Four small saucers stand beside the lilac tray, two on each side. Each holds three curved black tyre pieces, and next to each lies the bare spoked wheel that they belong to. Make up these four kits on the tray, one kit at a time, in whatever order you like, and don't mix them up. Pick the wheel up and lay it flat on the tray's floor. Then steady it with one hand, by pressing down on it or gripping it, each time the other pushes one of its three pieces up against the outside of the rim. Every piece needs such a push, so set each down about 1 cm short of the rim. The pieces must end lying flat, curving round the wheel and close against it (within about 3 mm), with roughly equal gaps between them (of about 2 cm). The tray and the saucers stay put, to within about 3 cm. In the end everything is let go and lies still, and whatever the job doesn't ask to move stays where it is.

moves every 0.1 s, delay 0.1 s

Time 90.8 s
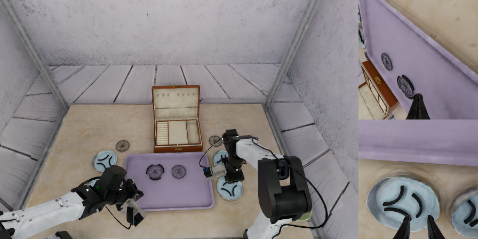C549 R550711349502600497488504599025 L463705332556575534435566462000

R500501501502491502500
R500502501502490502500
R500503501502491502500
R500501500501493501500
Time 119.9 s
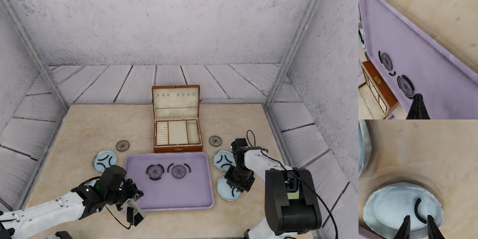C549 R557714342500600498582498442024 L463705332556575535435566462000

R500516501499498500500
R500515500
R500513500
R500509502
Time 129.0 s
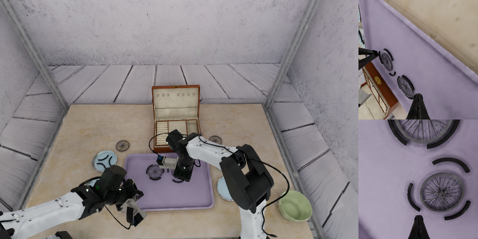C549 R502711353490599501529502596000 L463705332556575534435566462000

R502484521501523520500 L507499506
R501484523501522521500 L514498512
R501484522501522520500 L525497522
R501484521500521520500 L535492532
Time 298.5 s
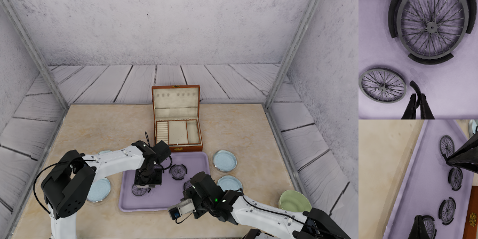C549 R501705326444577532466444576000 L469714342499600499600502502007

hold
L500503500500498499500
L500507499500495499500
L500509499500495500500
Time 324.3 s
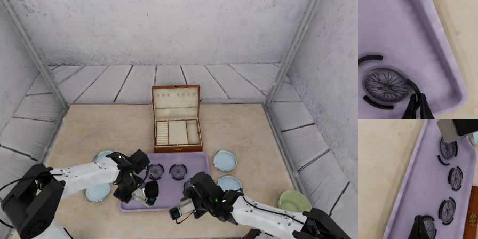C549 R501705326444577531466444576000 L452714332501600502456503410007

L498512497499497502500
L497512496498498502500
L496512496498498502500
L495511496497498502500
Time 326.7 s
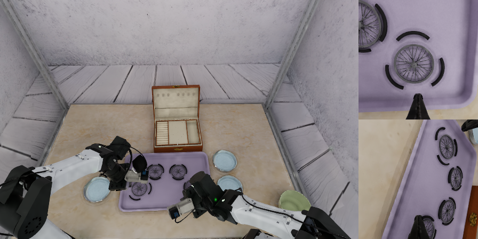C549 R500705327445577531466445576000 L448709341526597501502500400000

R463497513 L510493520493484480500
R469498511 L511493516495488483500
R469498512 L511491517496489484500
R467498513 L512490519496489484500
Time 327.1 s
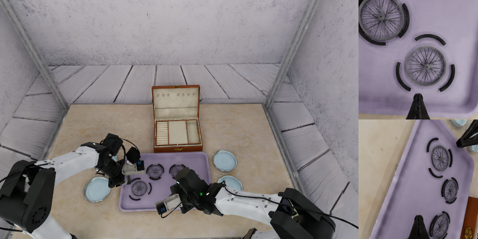C549 R489705330445577531465445576000 L448710345538592499519491402000

R465499513 L510490520496489485500
R463499514 L509491521496489484500
R462500513 L509491521495489484500
R464501512 L509491520495490484500
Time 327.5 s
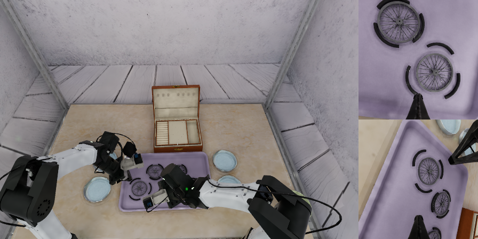C549 R477704335444577531465444575000 L448711349547588499530483406000

R464502512 L509493519495490484500
R466503511 L509495516495490484500
R469504510 L508496514495491485500
R480505506 L508495512497493487500
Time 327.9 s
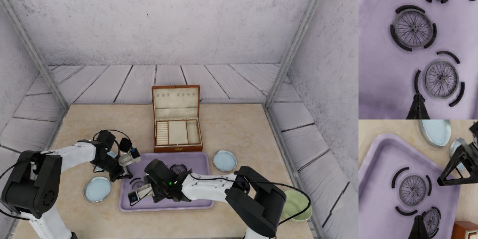C549 R464703339443576532467443575000 L448712353556583499538473412000

R486510503 L508495509499496490500
R490513501498501497500 L508496507501498492500
R490516500498500497500 L506498505501500493500
R492515500498500497500 L505500503501500494500
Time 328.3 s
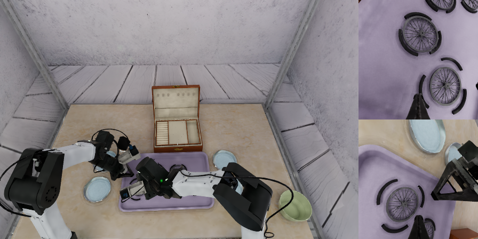C549 R457704342443575533467443575000 L449713355560580500541469414000

R493512500 L504500501500500495500
R496508499 L504499501500500495500
R498509497 L504498501501501495500
R500512497 L504499501501501495500
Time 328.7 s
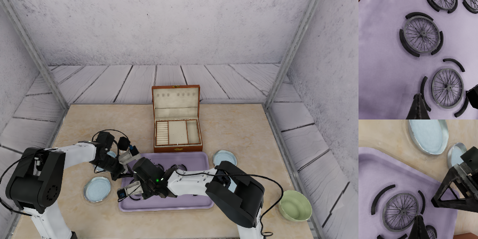C549 R455707343444576532467443576000 L449714355561579501541469415000

R501514497 L504499501500501495500
R501515497 L504499501500500495500
R501513497 L504498501500501496500
R502511496 L503497501501501496500
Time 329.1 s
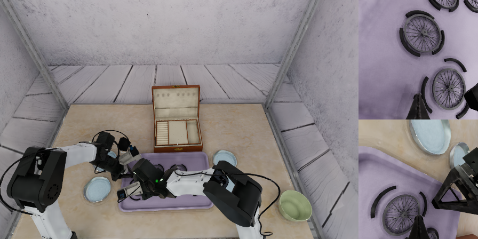C549 R454708343444576532467444576000 L449715355561579500541468415000

R503510496 L503496501501501496500
R504510495 L503496501501500496500
R504510495 L503496501501500496500
R504510495 L503496501501501496500
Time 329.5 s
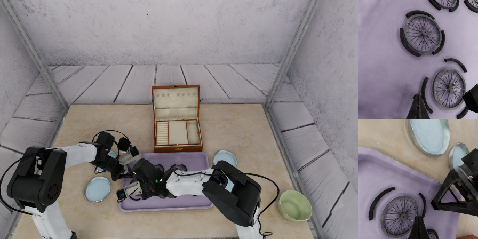C549 R454708343443576533467443575000 L450715355561579500541468415000

R504510495 L503496501501501496500
R504509496 L503497501500500497500
R503505498 L502498501
R501502500
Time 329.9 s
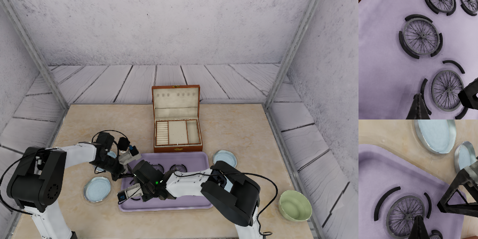C549 R455711342445577532466444576000 L450714355564577501540467414000

R500500500
hold
hold
R498504501 L499505502
R495508501 L498509503
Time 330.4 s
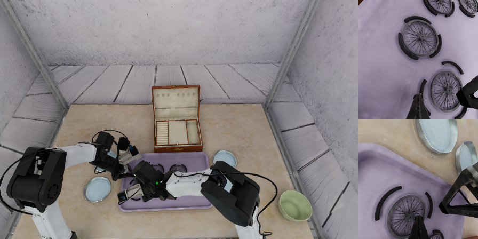C549 R455711342445577532466445576000 L451714355564577500540467414000

R496508501 L498511503
R497503501 L499511502
R497497502 L499507501
R497495502 L500504500
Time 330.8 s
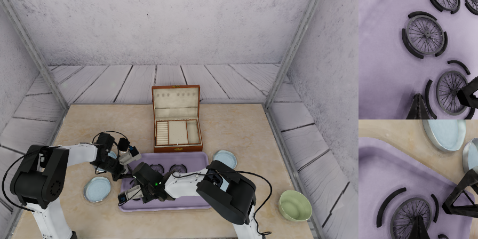C549 R455714342446578531465446576000 L450717356564577500541467415000

R497496501 L500503499
R498496501 L500503499
R501501499 L499502498
R505505497500500500500 L499503498
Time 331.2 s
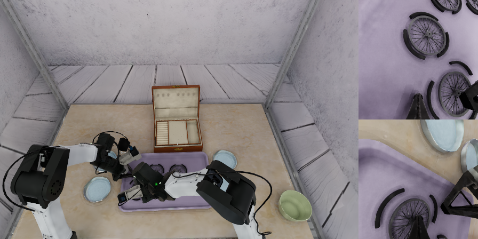C549 R454714342445578531466445576000 L450717357564577501541467415000

R509511494498500497500 L499502498
R512514493497500495500 L499502498
R514517491496500493500 L502498496501501501500
R516520490495500491500 L504495495502501501500
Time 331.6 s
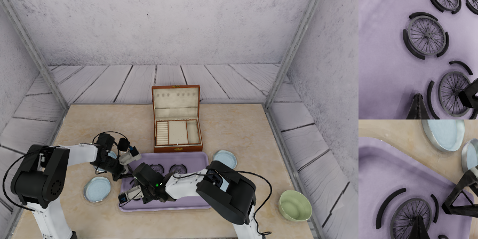C549 R455715342445577532466444576000 L450717357565576501540468414000

R516520490495500491500 L505495491
R516520490495500491500 L506495490
R516520490495500492500 L507495489
R516520490494500492500 L507495490
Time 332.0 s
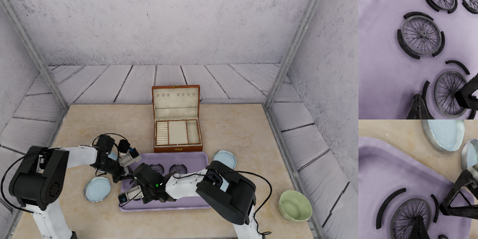C549 R455715342445577532466444576000 L451717354565576501539468413000

R516520490494500492500 L505495493501498502500
R516520490495500492500 L504495495502498502500
R515519491495500492500 L504495496502498502500
R515518491495500492500 L505495496
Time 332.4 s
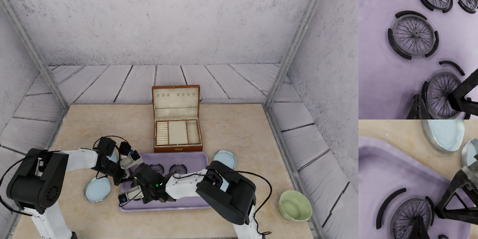C549 R455715342445577532466444576000 L452717352565576502539469414000

R515518491495500492500 L502495502500500501500
R515518491495500492500 L499494507498500500500
R510512494497500495500 L498493509
R506506496498500497500 L497493511
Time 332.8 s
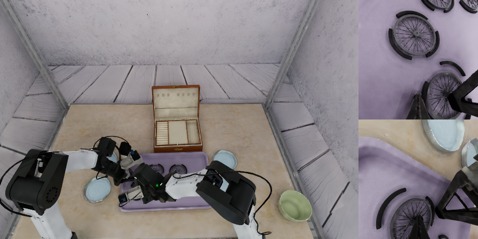C549 R455715342445577532466444576000 L452717353565576502540469414000

R502500499500500500500 L496483512501501499500
R498494501501500502500 L497474512503501499500
R495489503502500504500 L499468510503501499500
R491484505503500506500 L500466506503501499500
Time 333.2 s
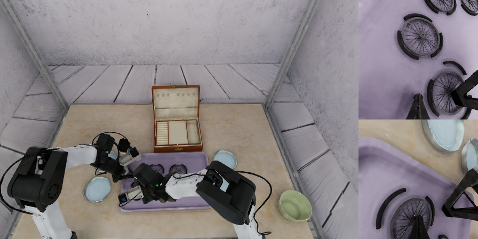C549 R455715342445577532466444576000 L451715355564576501540468414000

R489479507504500507500 L499464504503500499500
R486474508505500509500 L498464504503500498500
R486468508505500509500 L495466504503500498500
R487462508505500509500 L493468504503500499500
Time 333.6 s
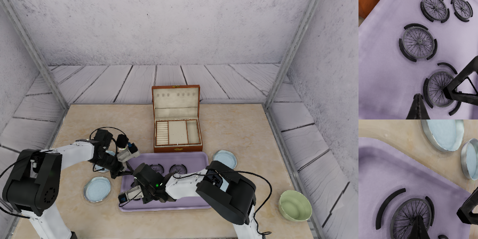C549 R455715342445577532467444576000 L450709356565576502540468414000

R487456508505500509500 L491471503503500499500
R487450508505500509500 L490472503503501499500
R493451509508502502500 L499476497496503501500
R499453510511504496500 L508479491490506503500
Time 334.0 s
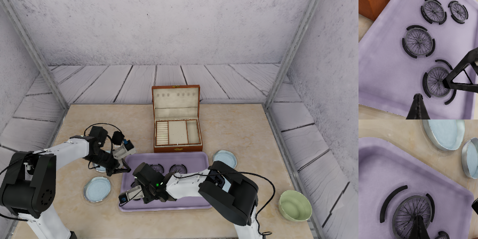C549 R456713341446578532466446577000 L447704356565576501540467414000

R514459509513505490500 L520483481484508505500
R528465508513506487500 L527492470479509506500
R523469509511504491500 L519497471482506506500
R524478509511504491500 L515503472482504507500
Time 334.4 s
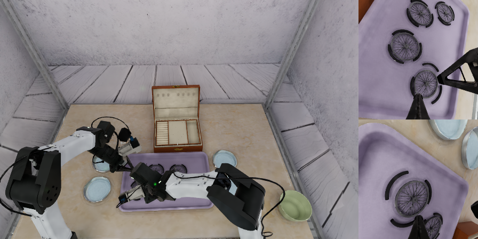C549 R462708341459583538461446575000 L453701352562577486533458416000

R525487507511504491500 L513505477484502507500
R526491506511504491500 L515508480484502507500
R515485507510502495500 L511504485489502506500
R503484509509501501500 L506505491494500504500
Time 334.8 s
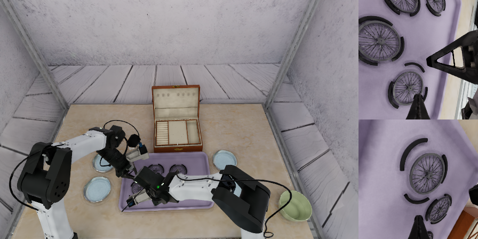C549 R472711340474586544456449574000 L458704345558576471532446422000

R495485510508499505500 L502505496497499503500
R493489509507499507500 L501509498499499503500
R490488510507499508500 L501511497
R487486512507499509500 L501511497
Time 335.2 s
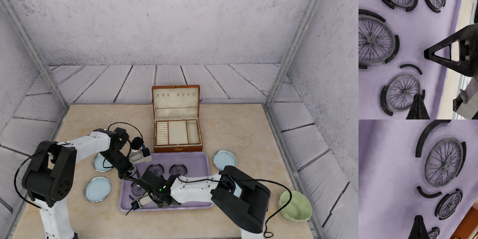C549 R476715340478587545454450574000 L459707344557576469532444423000

R485484512507499508500 L501508499
R485486512507499508500 L501507500
R486489512506499507500 L501507499
R487492511506499507500 L500509499
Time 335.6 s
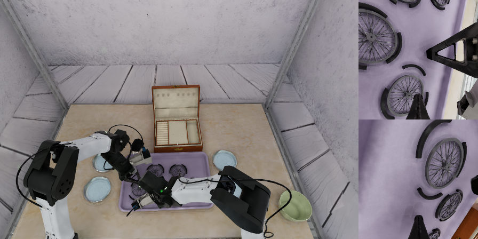C549 R476715340477586546455448573000 L459709344557576469533444424000

R488493510505499506500 L500508498
R488491510505499506500 L500505498
R487488511505499506500 L500502499
R487486511505499506500
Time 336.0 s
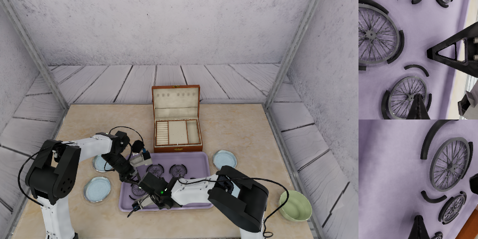C549 R476717340476586546455448573000 L459711344557576469533444424000

R488486511505499506500
R488486510505499506500
R488486510505499506500
R489487509505499505500
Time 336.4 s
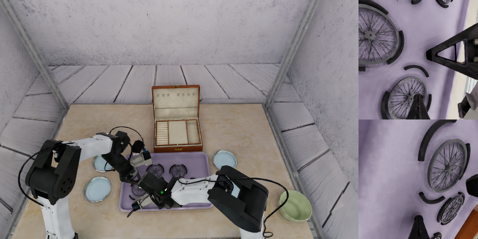C549 R475717340475585547455447572000 L460711343557576469533444424000

R491489507504500504500
R493490505503500503500
R495492504502500503500
R497493503
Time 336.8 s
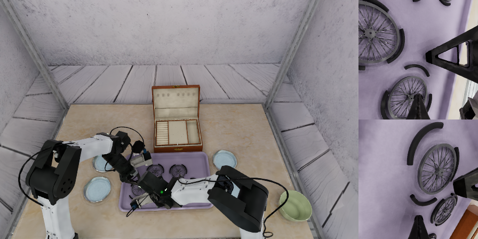C549 R473716342473583549456444570000 L459712343556577469534445424000

R497494502
R498495501
R498495501
R499495501
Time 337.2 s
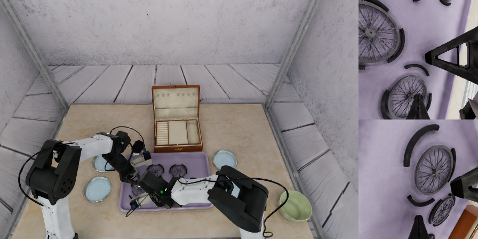C549 R473715342472582549456443570000 L459712343556577469534445424000

R499496500
hold
hold
hold
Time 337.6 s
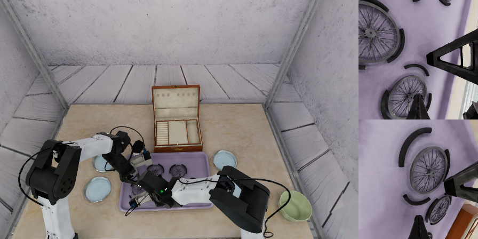C549 R472714342471582550457442569000 L459711343556577469534445424000

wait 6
R501506501 L501505497
R502511502499501499500 L501511494
R501514502 L501511495
R502516501 L500509495
R502517500 L499506498
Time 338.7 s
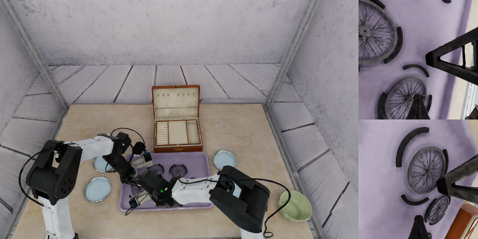C549 R472714343470581550458441569000 L460713342555577468533445424000

R503516499 L499506499
R504514499 L499506498
R504514499 L498506497
R505515498498500497500 L495509499
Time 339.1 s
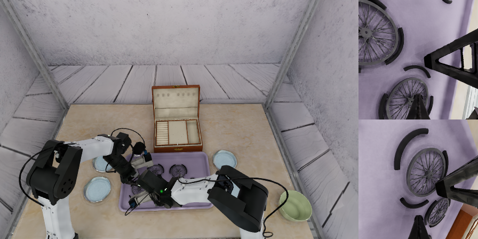C549 R471714343470581551458441569000 L460713342555577469533445423000

R505515498498500497500 L493511502500500501500
R505513498 L491514504502501504500
R504508498 L488515507505502507500
R497500500 L486518506505502509500
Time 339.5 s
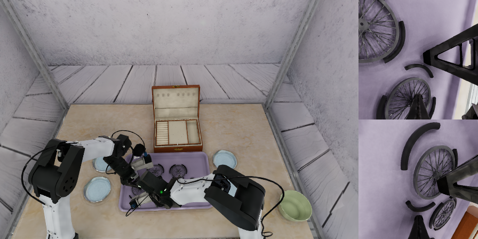C549 R472717343471582550457443570000 L459716342555577468534444424000

R490494501501501500500 L484521506505502510500
R487494501 L484520506505502510500
R485495501 L484520505504502510500
R485495499 L484520505504502510500
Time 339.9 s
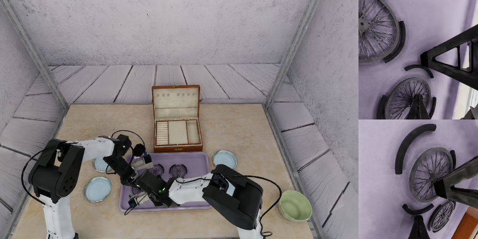C549 R470717344472582550458442570000 L459716342555577468534444424000

R486496498 L484520504504502510500
R487496498 L484520505504502510500
R489496498 L484520505504502510500
R488496498 L484520504504502510500
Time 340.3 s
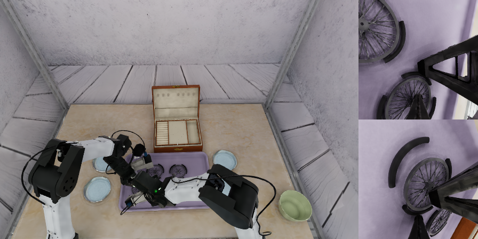C549 R468717344473582551458443570000 L459716342555577468534444424000

R488496499 L484520505504502510500
R493494499500498503500 L484520505504502510500
R498492500500498505500 L484520505504502510500
R501491500500498505500 L484520504504502510500
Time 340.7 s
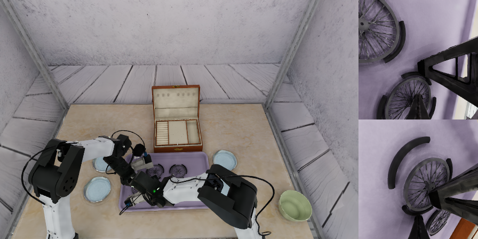C549 R468717344474582551457443570000 L459716342555577468534444424000

R504490498500497504500 L484520505504502510500
R507486496499497502500 L484520505504502510500
R510482495499497500500 L484520505504502510500
R503470498500498501500 L484520504504502510500
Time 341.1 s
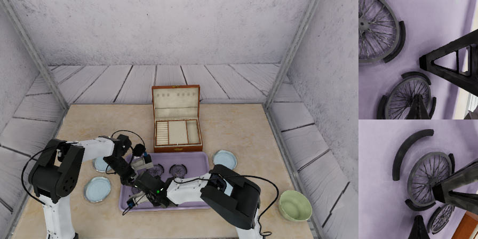C549 R470717344472582550458443570000 L459716342555577468534444424000

R496461501501498503500 L484520505504502510500
R488469488501498502500 L484520504504502510500
R482478475500498501500 L484520505504502510500
R480488462500499499500 L484520504504502510500
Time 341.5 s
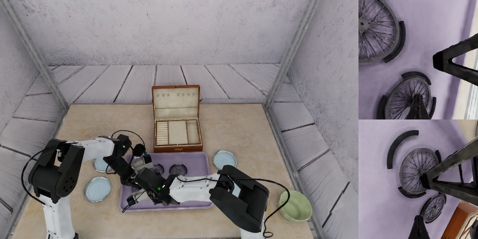C549 R470711343471582550458442570000 L459716342555577468534444424000

R484491466 L484520505504502510500
R480492476 L484520505504502510500
R475494485501504500500 L484520505504502510500
R468497487501504500500 L484520504504502510500
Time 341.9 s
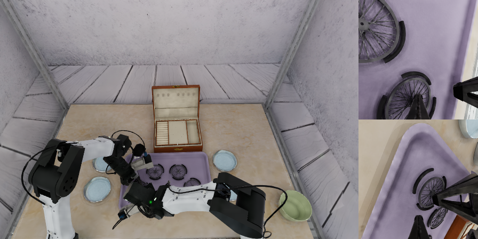C549 R463710332470582548455443569000 L459716342555577468534444424000

R466499482 L484520505504502510500
R471505488 L484520505504502510500
R475510497 L484520504504502510500
R486513503 L484520504504502510500
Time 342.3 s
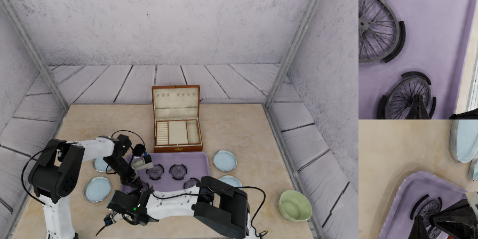C549 R452712327470582549456443570000 L459716342555577468534444424000

R493514502 L484520505504502510500
R497509502 L484520505504502510500
R495505502 L484520505504502510500
R496502501 L484520505504502510500
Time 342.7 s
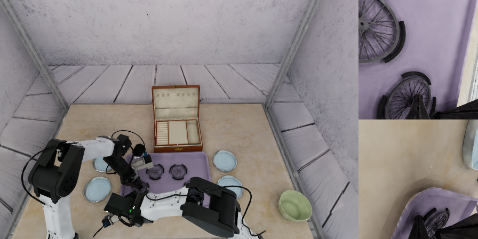C549 R450717328472583549456444570000 L459716342555577468534444424000

R498502500 L484520505504502510500
R500502500 L484520505504502510500
R501502500 L484520505504502510500
R501502500 L484520505504502510500
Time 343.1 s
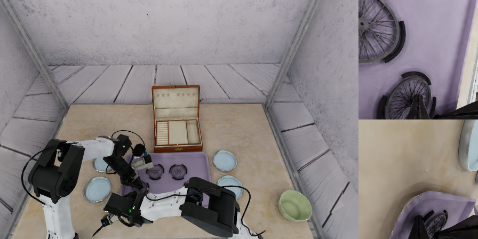C549 R449717328471582549457443570000 L459716342555577468534444424000

R501502499 L484520504504502510500
R502496503500500500500 L484520504504502510500
R502491507500499502500 L484520505504502510500
R503491510 L484520505504502510500
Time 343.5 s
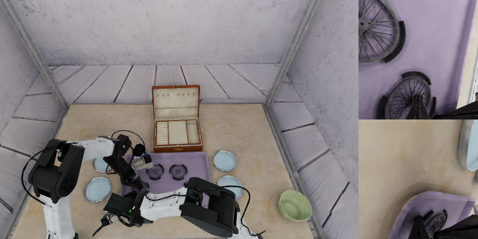C549 R449717328471582550458442570000 L459716342555577468534444424000

R504491511 L484520505504502510500
R506491513 L484520505504502510500
R506491513 L484520504504502510500
R506491511 L484520505504502510500
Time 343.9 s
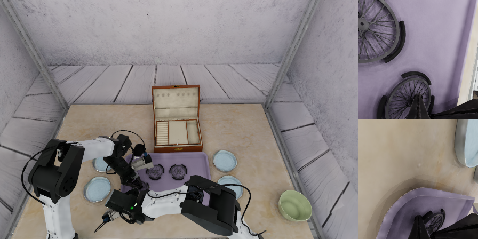C549 R450717331471581550459442570000 L459716342555577468534444424000

R506491510 L484520505504502510500
R506491509 L484520504504502510500
R507491510 L484520504504502510500
R503490504502501499500 L484520504504502510500
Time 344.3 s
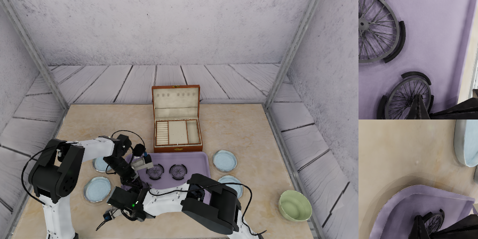C549 R450717332469582549457442570000 L459716342555577468534444424000

R499489499502502499500 L484520504504502510500
R498488496502502499500 L488514503503502507500
R497488494502502499500 L492508502502501503500
R496481493 L496502501501500500500
